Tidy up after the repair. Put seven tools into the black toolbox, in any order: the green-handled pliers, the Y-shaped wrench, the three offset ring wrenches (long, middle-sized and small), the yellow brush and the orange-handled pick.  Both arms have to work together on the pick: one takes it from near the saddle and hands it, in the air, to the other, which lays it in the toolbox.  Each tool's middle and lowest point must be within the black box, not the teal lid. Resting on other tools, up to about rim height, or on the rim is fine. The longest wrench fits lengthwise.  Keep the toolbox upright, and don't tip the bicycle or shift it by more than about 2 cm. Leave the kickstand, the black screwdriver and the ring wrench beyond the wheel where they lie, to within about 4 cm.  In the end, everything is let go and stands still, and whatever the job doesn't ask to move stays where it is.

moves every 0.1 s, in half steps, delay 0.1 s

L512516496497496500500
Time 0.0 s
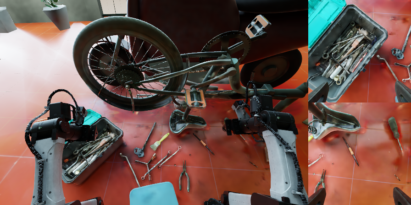C546 R596647348501588548600497503094 L419646339499590544600501500094

L522532490493492501500
L536548484490488500500
L541544480494484502500
L539542479497478502500
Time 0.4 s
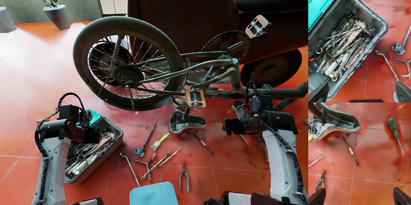C546 R596647348501588548600497503094 L426656336499594533600500502094

L536542481498476501500
L534544485497474500494
L536548487497472500494
L537548486497472500486
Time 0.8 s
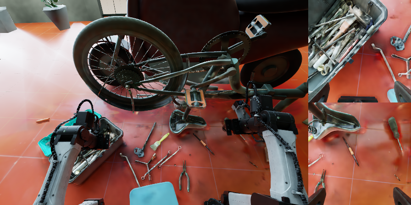C546 R596647348501588548600497503094 L434666332496597526600501509086

L539548484497472500489
L537546486497472500484
L537548486497472500489
L537550486496472498484
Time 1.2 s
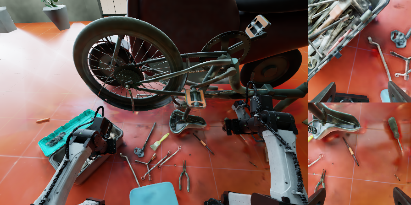C546 R596647348501588548600497503094 L441674329494598520599502517069

L539554484495472497489
L539556484495474497484
L540560486492474496489
L541562488490474497484
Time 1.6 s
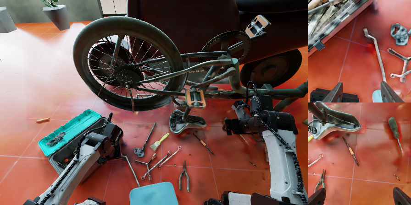C546 R596647348501588548600497503094 L448685325494599513596502527046

L543562486490474497489
L546564484489474496487
L547564483491476495492
L549564481489476493495
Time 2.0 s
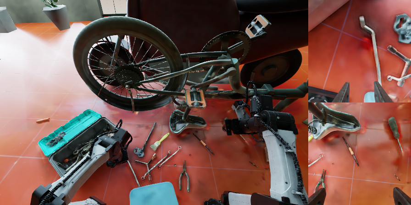C546 R596647348501588548600497503094 L455695322493600507593504535031

L551564480488476492500
L537542486491480492500
L534540485491482492500
L532536485492484493500
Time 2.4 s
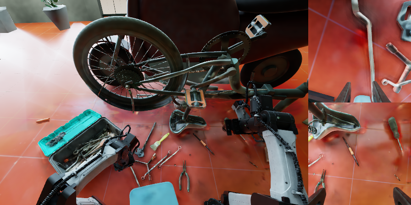C546 R596647348501588548600497503094 L461702321496600503590502543031

L531540481489486493500
L525532483489488496500
L522526485492490496500
L519524485492492496500
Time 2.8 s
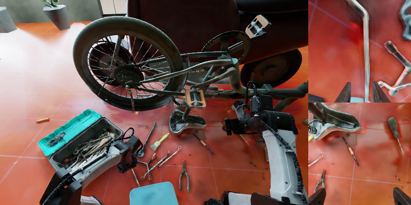C546 R596647348501588548600497503094 L465707320498600501588502547031

L516524482492492496500
L513522482490492497500
L513520482492494499500
L512520483492494499500
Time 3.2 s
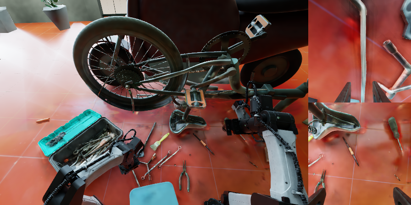C546 R596647348501588548600497503094 L467709319499600499587501549031

L511520481492496499500
L508516484492496499500
L505512483492496499500
L503508485493498501500
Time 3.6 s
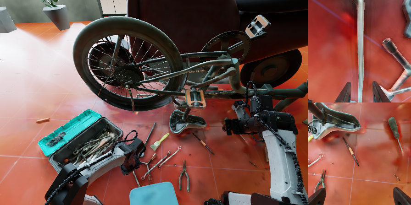C546 R596647348501588548600497503094 L468711319500600499586500551031

L500508484493498501500
L499508483491500502500
L499508483491500502500
L499506486493500503500
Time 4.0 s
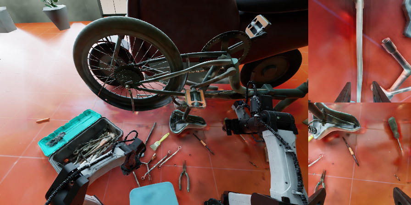C546 R596647348501588548600497503094 L469711318501600498586501551031

L497502487
L495500491
L494500492
L494500492
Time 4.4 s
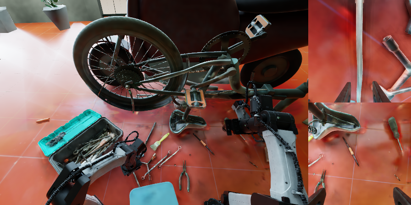C546 R596647348501588548600497503094 L469712318500600497586501551031

L494500492
L495500494
L498500497
hold
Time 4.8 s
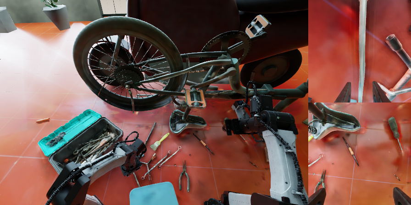C546 R596647348501588548600497503094 L468712317499600495586503551031

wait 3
L500504500
L500510500
L500512500
L500516500502502499500
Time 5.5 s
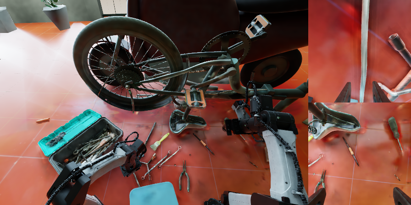C546 R596647348501588548600497503094 L468712316498600494586505551031

L502518503
L505514506505504496500
L510516513506504495500
L512516516508504494500
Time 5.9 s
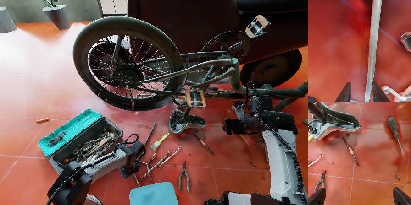C546 R596647348501588548600497503094 L466714314497600492586507551031

L512518516508502494500
L511520514508504494500
L512520516508504494500
L512518516508504494500
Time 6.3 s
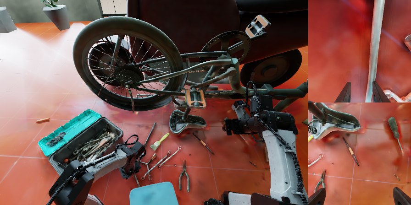C546 R596647348501588548600497503094 L466717314497600492586506551031

L500500500500500500500
L500500500
hold
hold
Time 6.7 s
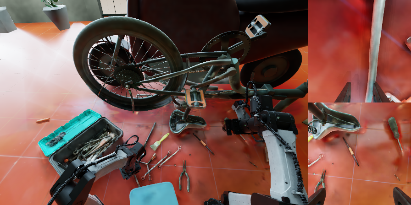C546 R596647348501588548600497503094 L466718314497600492586506551031

L501498502500500500470
L501498502500500500470
L500498500500500500489
L500498503502502499494
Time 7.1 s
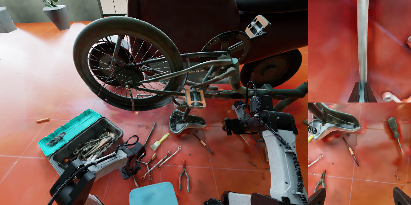C546 R596647348501588548600497503094 L467718314498600492586506551007

L500498503502502499494
L501498502502502499494
L505482509503504500494
L508464517504508502494
L516448533508514504494
L523440548512522508494
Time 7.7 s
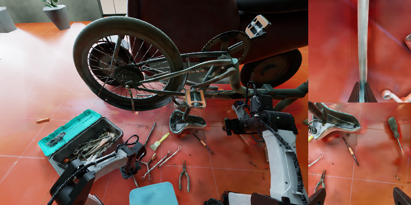C546 R596647348501588548600497503094 L468715315497600492587507550007

L523442561516528510494
L517448563516532513494
L506450565517536515494
L499448570518538513494
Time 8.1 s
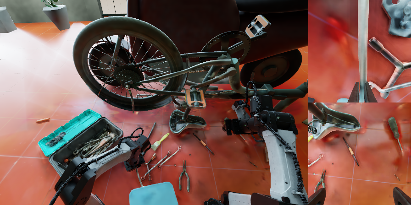C546 R596647348501588548600497503094 L472707324494600498592506538007

L488444571518540513494
L476440573519542511494
L463444566515538509494
L455446559512534508494
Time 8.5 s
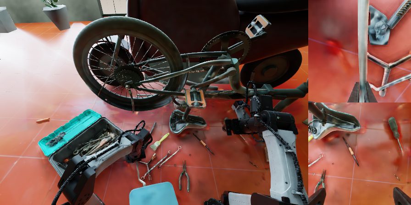C546 R596647348501588548600497503094 L471701332491600505598507521008

L465458543511524507494
L481466531511516504494
L492474522512510503494
L495476522513506500494
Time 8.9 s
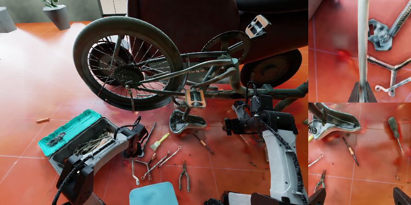C546 R596647348501588548600497503094 L467698335489599505599510511008

L496476524513504500494
L496476524513502500494
L497476522514500499494
L498478520512498498494
